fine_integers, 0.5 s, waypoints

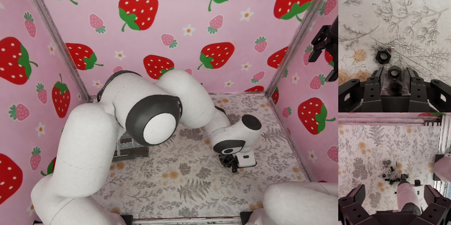R 321 -385 519, 0 0 -100, -100 -1 0, 85. L 264 -220 24, 0 0 -100, -10 99 0, 33. Camera -114 53 866, 64 0 -77, -2 -100 -2
32119,-38532,51889,22297,-22067,3,8495,26429,-22050,2389,-1600,31353,49,3275

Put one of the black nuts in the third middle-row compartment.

32116,-38540,51899,22307,-22077,15,8500,26494,-22165,2301,-1600,31337,28,0
